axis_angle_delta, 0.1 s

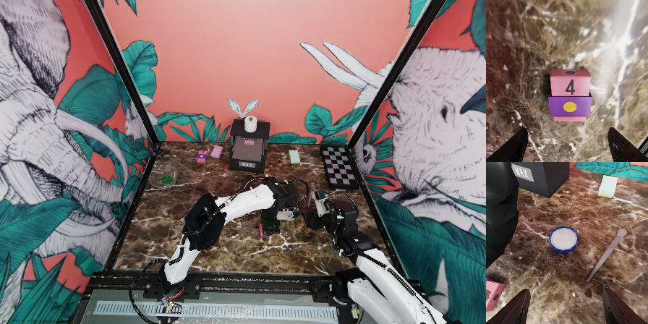R 267 -217 124, 77 29 -57, 35 -94 1, 70. L 221 -45 70, -1 1 -100, -99 -13 0, 83. Camera -115 53 863, 64 1 -77, 2 -100 1

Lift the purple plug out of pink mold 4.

right position: -0.1 -0.1 -0.3; rotation: 0.47 0.56 -0.68 0.6; gripper: 7.0
left position: 0.1 -0.1 -0.1; rotation: -0.47 -0.87 0.17 0.3; gripper: 8.4
